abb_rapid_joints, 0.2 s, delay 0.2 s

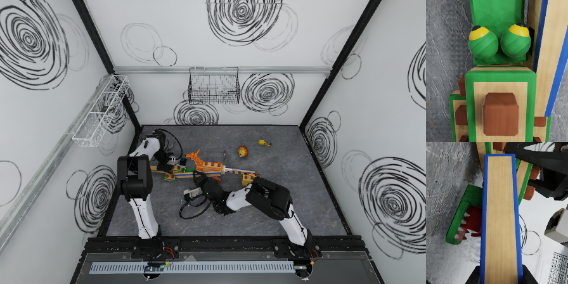R joints 61 127 60 53 27 -97, 322 146 74, 80 56 -21, 3 31 95, 31. L joints 3 115 86 -63 13 101, 366 283 50, -2 -24 -97, -99 15 -2, 32. Camera -126 65 886, 64 -1 -77, 0 -100 1
T_ROB_R: MoveAbsJ [61.3,126.6,60.2,53.2,26.5,-97.4], vmax, fine, tool0;
T_ROB_R: g_MoveTo 31.2;
T_ROB_L: MoveAbsJ [2.7,115.2,85.8,-62.5,13.5,101.1], vmax, fine, tool0;
T_ROB_L: g_MoveTo 32.0;

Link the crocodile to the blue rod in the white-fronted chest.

T_ROB_R: MoveAbsJ [61.3,126.1,60.4,50.8,26.7,-98.6], vmax, fine, tool0;
T_ROB_R: g_MoveTo 18.1;
T_ROB_L: MoveAbsJ [2.8,116.8,85.5,-61.7,13.9,101.3], vmax, fine, tool0;
T_ROB_L: g_MoveTo 18.2;
